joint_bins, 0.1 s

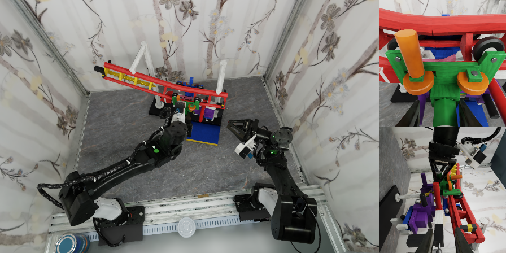R joints -12 55 22 54 -75 -66, 249 -192 294, 44 89 8, 2 -10 99, 25. L joints -59 84 65 -1 -39 -11, 321 -8 296, 92 -29 -26, -31 -95 -6, 46. Camera -129 -4 961, 50 -3 -86, -10 -99 -2

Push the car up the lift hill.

128 128 128 128 128 128 65 129 127 127 128 129 131 121
